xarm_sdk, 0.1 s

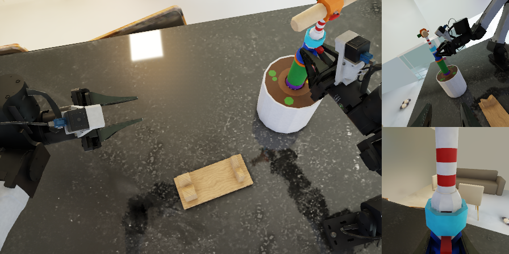R 338 -272 288, 96 29 6, 29 -96 1, 30. L 272 87 350, -1 -99 -10, -90 5 -44, 35. Camera 5 8 844, 39 -2 -92, -24 -97 -8
right.set_servo_cartesian([338.5, -272.3, 287.5, 12.5, -86.4, -175.8])
right.set_gripper_position(276)
left.set_servo_cartesian([272.2, 87.1, 349.5, -102.9, -63.2, -168.8])
left.set_gripper_position(325)

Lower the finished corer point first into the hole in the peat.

right.set_servo_cartesian([338.6, -272.3, 288.7, 12.7, -86.6, -176.0])
right.set_gripper_position(0)
left.set_servo_cartesian([272.2, 87.1, 349.5, -103.1, -63.3, -168.7])
left.set_gripper_position(327)
